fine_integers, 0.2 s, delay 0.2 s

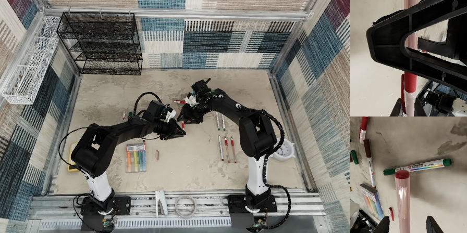R 364 -22 81, -3 60 -80, -2 -80 -60, 42. L 290 -16 90, -1 -83 -56, 2 -56 83, 12. Camera -142 30 980, 51 -2 -86, -2 -100 1
36430,-2218,8129,-24994,122,431,4165,29029,-1588,9024,21642,184,-227,1243

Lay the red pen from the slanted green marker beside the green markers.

36991,-1638,8179,-24949,237,293,0,29029,-1586,9028,21639,184,-229,0
